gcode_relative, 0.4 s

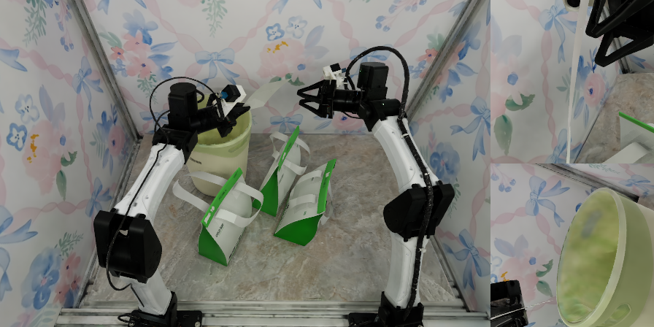R 515 -75 404, 34 92 -18, 29 -28 -91, 47. L 457 93 412, 55 -83 -12, -79 -46 -41, 0. Camera -143 84 899, 64 1 -77, 1 -100 0

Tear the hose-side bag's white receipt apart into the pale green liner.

T1 G91 G1 X-3.5 Y39.5 Z-2.4 A5.3 B5.4 C4.1 S45.9
T2 G91 G1 X-5.9 Y36.3 Z0.4 A7.5 B-14.0 C-1.9 S0.0
